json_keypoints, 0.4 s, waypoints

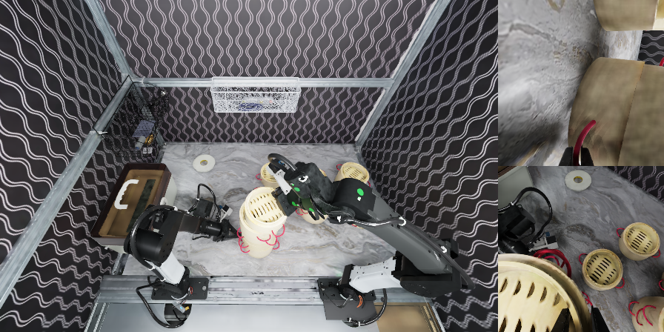R 211 -30 348, 55 45 -71, 64 -76 1, 18. L 194 104 27, -6 -88 -48, -1 -48 88, 7. Camera -115 57 895, 62 0 -79, 0 -100 0
{"right": {"points": [145.4, -83.8, 432.6, 198.5, -15.1, 347.6, 223.1, -44.4, 348.0]}, "left": {"points": [201.3, 209.2, 83.8, 194.2, 97.4, 38.8, 194.6, 110.3, 14.8]}}

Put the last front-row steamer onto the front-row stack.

{"right": {"points": [149.6, -79.4, 436.3, 211.6, -13.6, 356.6, 224.5, -29.0, 356.5]}, "left": {"points": [201.5, 209.4, 84.6, 194.7, 98.0, 38.8, 195.0, 109.8, 16.8]}}
